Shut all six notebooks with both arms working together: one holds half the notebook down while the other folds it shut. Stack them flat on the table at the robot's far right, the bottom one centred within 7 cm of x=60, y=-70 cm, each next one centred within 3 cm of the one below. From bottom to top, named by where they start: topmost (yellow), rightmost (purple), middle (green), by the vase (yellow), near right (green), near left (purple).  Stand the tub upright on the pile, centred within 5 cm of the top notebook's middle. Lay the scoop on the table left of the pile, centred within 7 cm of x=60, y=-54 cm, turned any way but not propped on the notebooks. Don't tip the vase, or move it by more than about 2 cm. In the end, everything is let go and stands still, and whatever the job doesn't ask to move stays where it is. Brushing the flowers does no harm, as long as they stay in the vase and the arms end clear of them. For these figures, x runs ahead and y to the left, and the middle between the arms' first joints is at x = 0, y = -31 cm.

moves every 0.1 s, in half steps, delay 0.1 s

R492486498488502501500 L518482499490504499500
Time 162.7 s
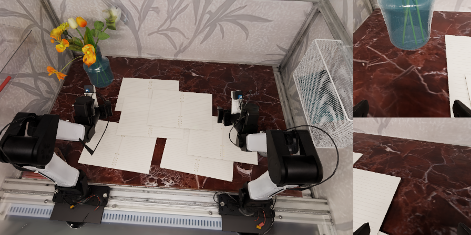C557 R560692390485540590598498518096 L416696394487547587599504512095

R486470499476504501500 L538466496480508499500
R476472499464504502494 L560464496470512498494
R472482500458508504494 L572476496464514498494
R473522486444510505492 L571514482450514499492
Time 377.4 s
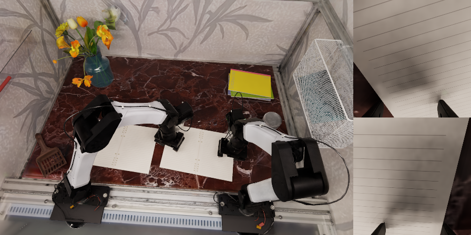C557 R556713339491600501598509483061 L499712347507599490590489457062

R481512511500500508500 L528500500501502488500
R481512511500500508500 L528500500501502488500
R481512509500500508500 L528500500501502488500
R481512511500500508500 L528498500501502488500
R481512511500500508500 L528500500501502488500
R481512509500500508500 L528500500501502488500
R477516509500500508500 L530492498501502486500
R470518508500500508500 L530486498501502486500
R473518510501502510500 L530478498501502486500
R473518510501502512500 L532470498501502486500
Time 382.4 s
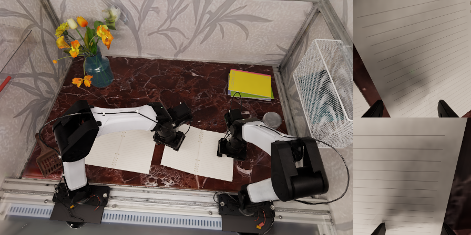C557 R556713339494600501598507483062 L501701346516598510590490457062

R472516508501500514500 L531492516531496474500
R472516508501500514500 L531492514530496472500
R473516510501500514500 L531490514530496472500
R472518508501500514500 L531490514530496472500
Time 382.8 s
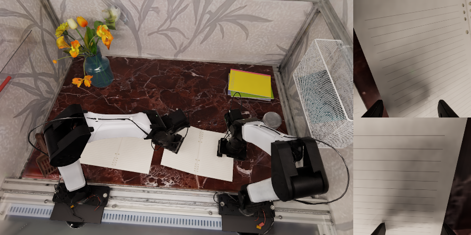C557 R556713339494600501598507483062 L501701346522595522589490457062

R472518508501500514500 L531488512530494472500
R472516508501500514500 L531488512530494472500
R472516508501500514500 L531486512530496472500
R472516508501500514500 L534488504517490477500
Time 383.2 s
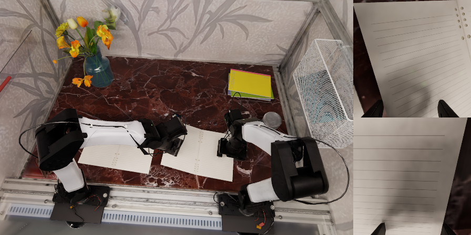C557 R556713339494600501598507483062 L501702346527590534590490457062

R472518508501500514500 L538490498505484480500
R472516508501500514500 L538488500499474482500
R472518508501500514500 L540490504499470484500
R471516510501500514500 L541490508497466486500
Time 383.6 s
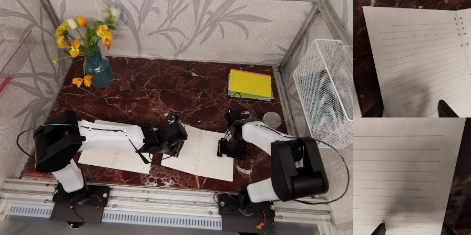C557 R556713339494600501598506483062 L501701346526588541593489464062

R470516508501500514500 L539496508497464486500
R470516508501500514500 L539496508497462484500
R470516508501500514500 L537498510499462484500
R470516508501500514500 L536496506499472486500
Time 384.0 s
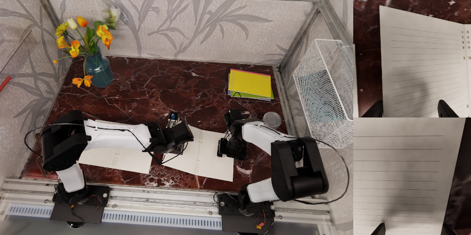C557 R556713339494600501598506483062 L502699347518588545598489481062

R470516508501500514500 L538494502499482486500
R470516508501500516500 L542484498497490484500
R468516508501500516500 L548474495497494482500
R468516508501500516500 L554468491495496480500
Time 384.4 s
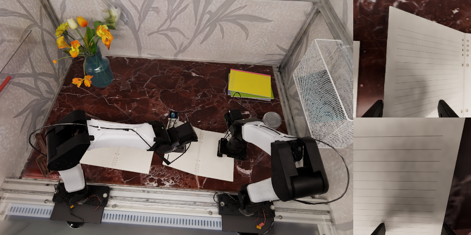C557 R557713339495600501598506483062 L504697348515588546599489489062

R468516508501500516500 L557466489495498478500
R470516508501500516500 L557466489493498476500
R472514508501500516500 L557468487493498476500
R472514508501500516500 L554470495496500468495
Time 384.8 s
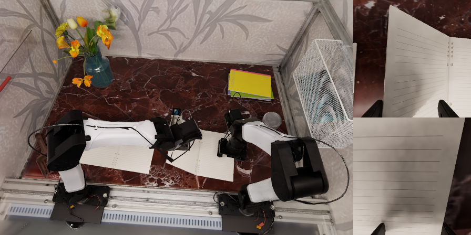C557 R557713339495600501598505483062 L508691346519587545598484489062

R472514508501500516500 L537476512502500470495
R478510507501500516500 L488498529503496482493
R486506505501500516500 L462508534503496488500
R494502504501500516500 L450516537503496490494
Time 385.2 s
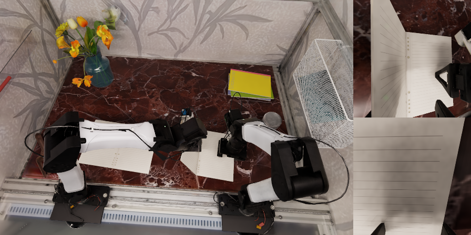C557 R557713339494600501598506483062 L521684342543582539590460483055

R498498502501500514500 L452518537504498492500
R510494503501498514500 L450522535503496490487
R520490507503498514500 L448526535503494490489
R525488509503498512500 L448528533502490492494
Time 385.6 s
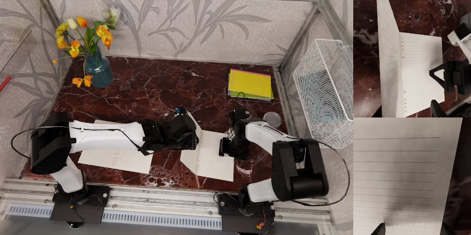C557 R557713339488599502598512482062 L519684343555576535584448481043

R518488505502496508500 L452526533504488498500
R512486503503494516500 L458524533504488504500
R510486505505496524500 L458524531505488510500
R512484507508496530500 L454526533505486514500
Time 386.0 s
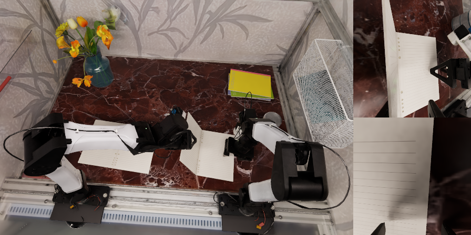C557 R561712339482598502597518482062 L519684343562571533578441481040

R504484508510494537500 L450530533505484516500
R498482506511494545500 L448530533505484516500
R490482507511492549500 L454528529505486516500
R482484505511492553500 L467520520505490514500
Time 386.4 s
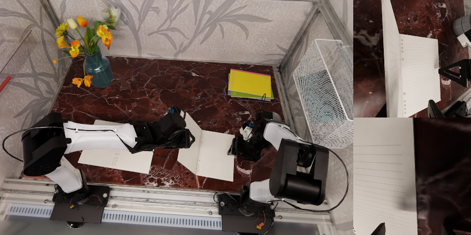C557 R564710339465594506591535480062 L516685345560572535579442483040

R480486507510490539500 L479512511505494510500
R483486509510492525500 L486508507502496508500
R487488511507494514500 L490506503
R490492509505496510500 L496502500
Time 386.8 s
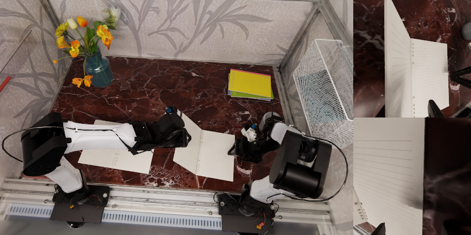C557 R563709339450586508585551484062 L513687347556574538583446485040

R494494508502498506500
R496494508
R498496506 L504498500
L504496500
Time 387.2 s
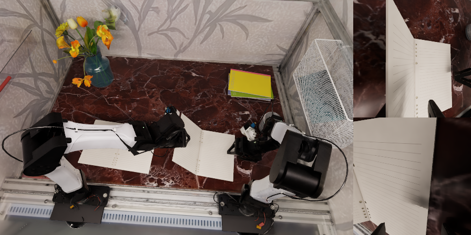C557 R562708340448585509584553486062 L512688347554575539584447485040

L504496500
L504496500
L504496500
L504496500
L504498500
R498502502 L500494502500498496490
R496502502 L498490504500496494490
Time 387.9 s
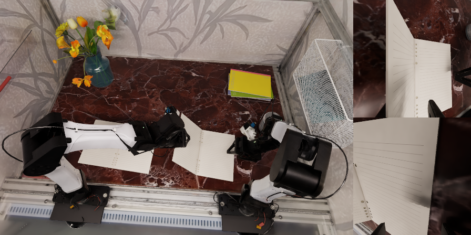C557 R562708340447584509583554486062 L512688347554575539584447485038

R496502504500498500500 L498492504500496494476
R494502506 L498494502500496494481
R492502508 L500498500500496496478
R492500508500496500500 L500502500498496496487
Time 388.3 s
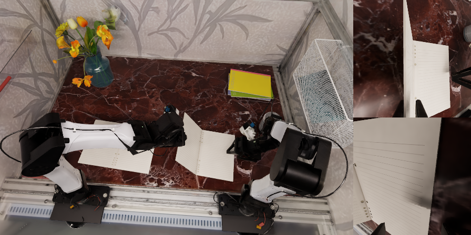C557 R562708340447584508583554486062 L512686348555574539583446485007

R494500508 L497492490508498496500
R498500508 L497482482518498495500
R498500504 L495476476526498492500
L496470474532498492498
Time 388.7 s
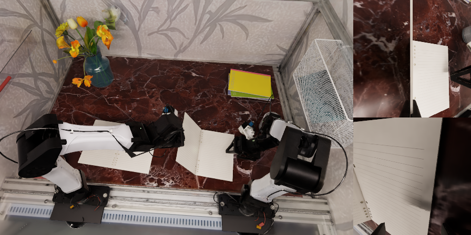C557 R561708340446584507583554487062 L511686346555572542582446484002

L499476486526496492499
L502482498518496495499
R490502505 L504488508512496495499
R482504505 L504492508510496495499
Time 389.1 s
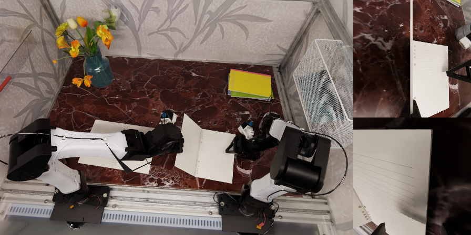C557 R561708340446584506583554488062 L510683343557567548582446480002

R476504505 L504492506508498496499
R476504505 L504494506508498498499
R478500501 L504494504506500498499
R478494499 L504496502
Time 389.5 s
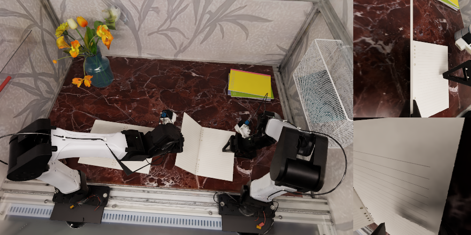C557 R557708342446584506583554489062 L511683343557566550581446479002

R480476497 L502504506496500500499
R482462497 L505510510490500501498
R478444497500504504500 L507516514482500501498
R472432498500504508500 L511522515474502502498
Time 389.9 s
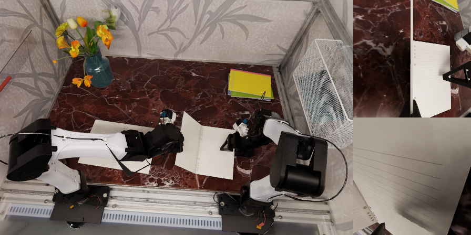C557 R555705343448585507585552489062 L510683344556565551582446479002

R476446495498504508500 L515520511478504501498
R473452492497502510500 L514520505478506501498
R473458490495502512500 L514518499480506501498
R473456492497502512500 L514518499480506503498
